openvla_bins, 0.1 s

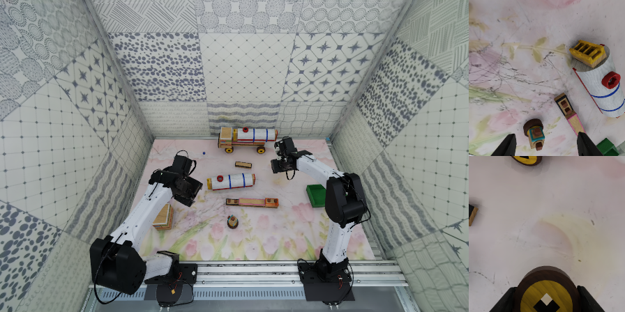R 228 57 992, -10 19 98, 98 -17 13, 51. L -164 164 808, 22 37 90, 45 -86 24, 54. Camera 894, 0 -63 -78

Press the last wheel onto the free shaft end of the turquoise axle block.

123 130 124 128 127 128 30 127 128 128 128 127 128 162
